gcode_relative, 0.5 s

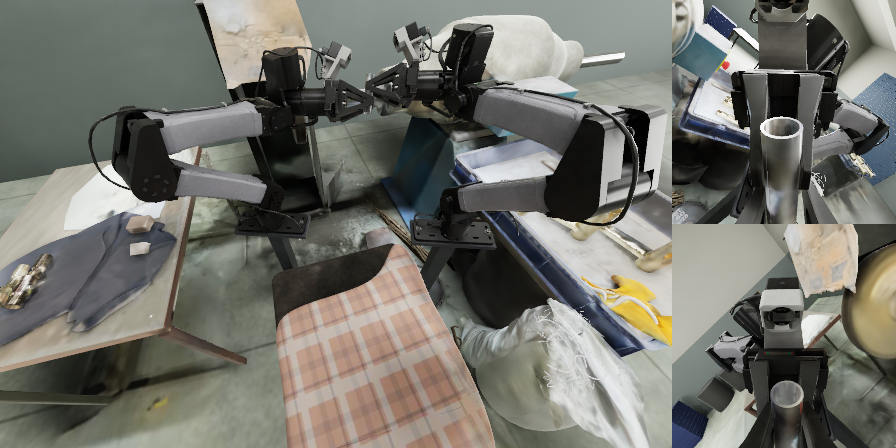R 150 -15 332, 0 100 0, 76 0 -65, 19. L 126 -8 308, 0 -100 -1, -76 -1 65, 27. Camera -415 -9 559, 62 11 -78, 11 -99 -5

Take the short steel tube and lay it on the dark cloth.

T1 G91 G1 X-2.8 Y1.3 Z0.5 A0.0 B0.2 C0.9 S50.0
T2 G91 G1 X1.1 Y0.0 Z-1.8 A0.1 B0.2 C0.4 S0.0
